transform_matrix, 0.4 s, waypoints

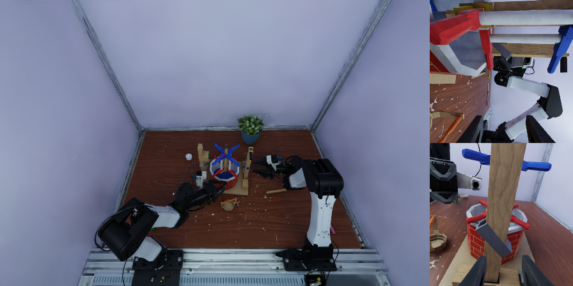R 379 -125 120, 9 100 0, 99 -9 12, 42. L 258 35 151, 47 -88 -12, 6 -10 99, 50. Camera -104 50 895, 64 3 -77, 1 -100 -3
right matrix: -0.124 0.988 0.090 0.379 0.014 -0.089 0.996 -0.125 0.992 0.125 -0.002 0.120; gripper: 0.042
left matrix: 0.883 0.059 0.465 0.258 0.469 -0.105 -0.877 0.035 -0.003 0.993 -0.120 0.151; gripper: 0.050

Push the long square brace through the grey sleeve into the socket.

right matrix: -0.034 0.994 0.109 0.364 0.006 -0.108 0.994 -0.138 0.999 0.035 -0.003 0.228; gripper: 0.047
left matrix: 0.883 0.057 0.465 0.258 0.469 -0.103 -0.877 0.035 -0.002 0.993 -0.118 0.151
